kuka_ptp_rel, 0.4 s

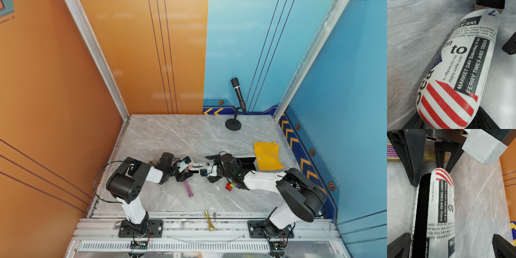R joints 41 91 35 22 -9 -60, 291 -17 75, 52 64 -56, 73 -1 68, 93. L joints -21 101 30 27 36 29, 294 85 14, 32 -75 -57, -92 -40 0, 54. Camera -133 54 880, 65 1 -76, 0 -100 0

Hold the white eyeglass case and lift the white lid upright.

R: PTP_REL {A1 -2.42, A2 3.21, A3 4.35, A4 -1.85, A5 -2.22, A6 -1.69}
R: GRIP(93.2)
L: GRIP(50.3)
